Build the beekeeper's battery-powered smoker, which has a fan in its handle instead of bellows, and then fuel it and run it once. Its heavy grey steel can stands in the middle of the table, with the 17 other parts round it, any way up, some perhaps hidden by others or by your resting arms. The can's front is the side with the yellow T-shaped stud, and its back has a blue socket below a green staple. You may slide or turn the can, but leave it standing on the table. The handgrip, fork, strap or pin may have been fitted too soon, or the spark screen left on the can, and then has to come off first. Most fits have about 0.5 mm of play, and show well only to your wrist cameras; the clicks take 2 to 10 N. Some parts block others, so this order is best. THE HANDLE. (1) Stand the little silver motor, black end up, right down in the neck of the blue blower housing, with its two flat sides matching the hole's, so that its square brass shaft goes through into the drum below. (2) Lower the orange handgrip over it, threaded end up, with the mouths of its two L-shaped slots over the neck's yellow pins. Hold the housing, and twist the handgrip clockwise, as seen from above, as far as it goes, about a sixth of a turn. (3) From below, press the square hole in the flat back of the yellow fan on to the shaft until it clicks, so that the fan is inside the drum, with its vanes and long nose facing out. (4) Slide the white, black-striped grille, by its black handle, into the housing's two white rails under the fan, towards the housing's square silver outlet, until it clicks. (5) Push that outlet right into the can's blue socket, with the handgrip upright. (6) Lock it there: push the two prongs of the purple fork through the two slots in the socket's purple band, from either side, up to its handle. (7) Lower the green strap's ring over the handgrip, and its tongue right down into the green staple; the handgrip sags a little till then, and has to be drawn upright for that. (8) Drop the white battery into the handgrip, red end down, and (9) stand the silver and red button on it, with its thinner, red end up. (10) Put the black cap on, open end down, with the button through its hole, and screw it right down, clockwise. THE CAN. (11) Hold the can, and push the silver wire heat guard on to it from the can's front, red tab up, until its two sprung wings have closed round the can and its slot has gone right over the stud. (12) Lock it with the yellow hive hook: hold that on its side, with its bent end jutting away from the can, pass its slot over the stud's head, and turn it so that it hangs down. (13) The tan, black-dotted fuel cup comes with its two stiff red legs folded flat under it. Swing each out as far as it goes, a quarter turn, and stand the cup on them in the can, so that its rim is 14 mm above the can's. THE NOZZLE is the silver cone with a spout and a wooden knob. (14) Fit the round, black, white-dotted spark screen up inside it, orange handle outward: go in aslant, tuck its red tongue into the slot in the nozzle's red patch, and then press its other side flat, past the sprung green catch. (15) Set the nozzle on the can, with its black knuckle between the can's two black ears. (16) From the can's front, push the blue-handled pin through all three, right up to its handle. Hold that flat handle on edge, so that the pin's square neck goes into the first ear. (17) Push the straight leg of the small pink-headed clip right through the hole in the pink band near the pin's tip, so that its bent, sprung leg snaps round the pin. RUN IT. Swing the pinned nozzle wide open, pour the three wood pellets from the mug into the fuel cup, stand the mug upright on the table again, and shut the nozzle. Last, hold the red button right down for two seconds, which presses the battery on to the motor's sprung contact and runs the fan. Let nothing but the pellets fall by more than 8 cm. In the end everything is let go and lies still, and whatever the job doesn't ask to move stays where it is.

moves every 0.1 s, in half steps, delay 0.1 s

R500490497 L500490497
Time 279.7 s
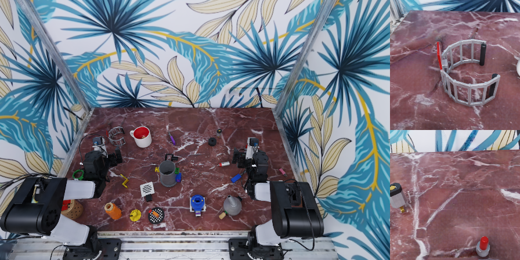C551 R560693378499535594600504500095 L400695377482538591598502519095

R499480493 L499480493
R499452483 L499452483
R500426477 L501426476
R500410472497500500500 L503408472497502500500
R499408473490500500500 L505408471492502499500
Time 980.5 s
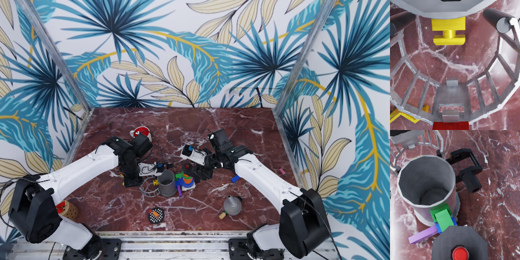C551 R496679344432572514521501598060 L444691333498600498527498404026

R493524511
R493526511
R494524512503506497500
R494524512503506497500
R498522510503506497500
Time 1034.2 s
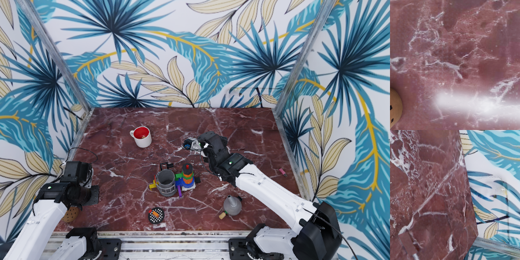C551 R520662366504554584522417552057 L398695319486596524598511514018

L452482479455538480500
L451480481458534480500
L449478482459530481500
L451480481462526482500
L451482478462522482500
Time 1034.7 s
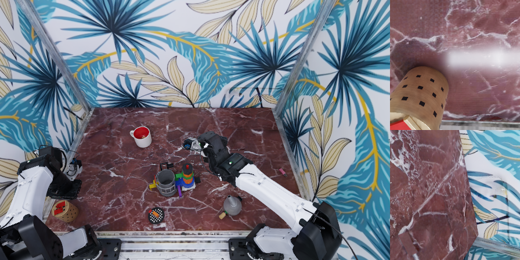C551 R520662366504554584522417552057 L383692318492600494600508498018

L459484474465518485500
L466486474469514487500
L481492474477510488500
L489500473481506487500
L501506476487504487500
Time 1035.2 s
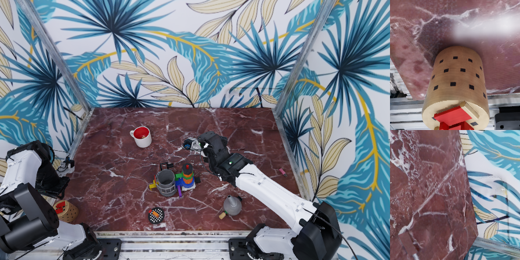C551 R520662366504554584522417552057 L372691317493597476599505488018

L508510481493502488500
L513508484496500488500
L514510486498498488500
L516510485498496488500
L519510485497496487500
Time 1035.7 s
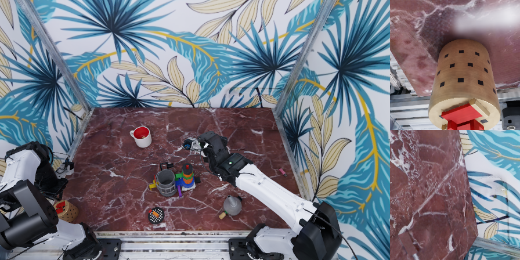C551 R520662366504554584522417552057 L370692315492596473599504486018

L519508485497496487500
L517506486497496487500
L517506486497496487500
L517506486497496487500
L517506486497496487500
L517506486497496487500
L518506488498496488500
L520506489498498488500
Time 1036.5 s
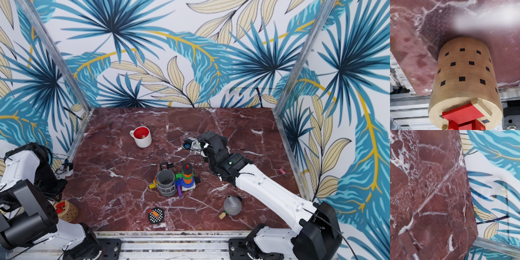C551 R520662366504554584522417552057 L370692314493596472599503487018

L516504495498500491500
L512502496499500493500
L510500497
L510500497
L510500497
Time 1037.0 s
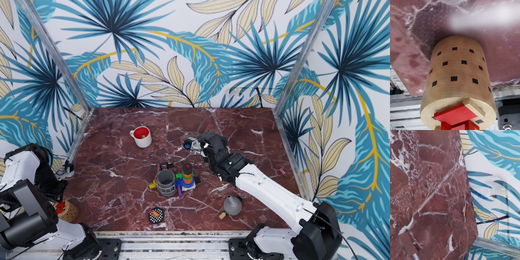C551 R520662366504554584522417552057 L371693314495596472599501487018

L509500498
L509502498
L509500498
L509500498
L509500498
L509500498
L509500498
L509500498
L506500498
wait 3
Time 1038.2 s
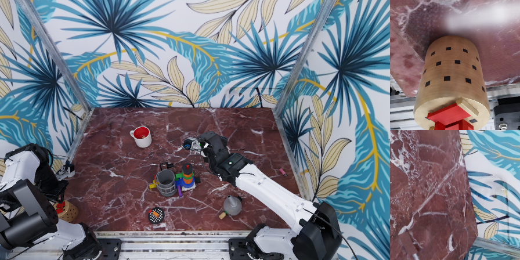C551 R520662366504554584522417552057 L372693314497596471599499487018

L500500500500498500540
L500500500500498500540
L500500500500500500540
L500500500500500500532
L500500500500500500522
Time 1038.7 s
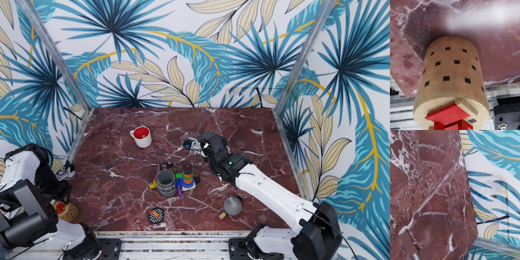C551 R520662366504554584522417552057 L372693314497596471599499487073

L500500500500498500507
hold
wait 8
L499510498501494502500
L498518494500486503500
L497526493500486503500
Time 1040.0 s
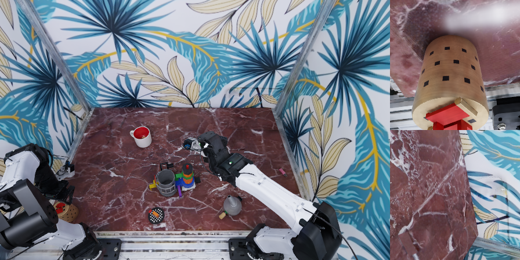C551 R520662366504554584522417552057 L372693313498596471599498488087

L495528497503490503500
L493530501503494503500
L494530502504498505500
L493530503
L491530502
